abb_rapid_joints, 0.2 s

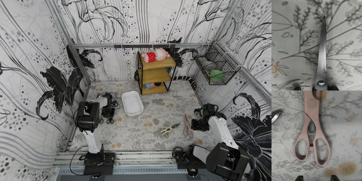R joints -22 64 44 -64 -3 -14, 168 -366 102, 11 1 -99, -15 -99 -3, 33. L joints -4 110 64 -46 2 -4, 312 282 13, -2 -1 -100, 0 -100 1, 31. Camera -128 62 893, 64 -1 -77, -1 -100 -1
T_ROB_R: MoveAbsJ [-21.9,64.3,43.7,-64.1,-2.9,-13.6], vmax, fine, tool0;
T_ROB_R: g_MoveTo 33.3;
T_ROB_L: MoveAbsJ [-4.3,109.6,63.9,-46.3,2.0,-4.4], vmax, fine, tool0;
T_ROB_L: g_MoveTo 31.2;

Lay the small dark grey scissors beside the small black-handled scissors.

T_ROB_R: g_MoveTo 33.7;
T_ROB_L: MoveAbsJ [-4.4,107.0,66.6,-52.0,1.3,-4.4], vmax, fine, tool0;
T_ROB_L: g_MoveTo 31.3;
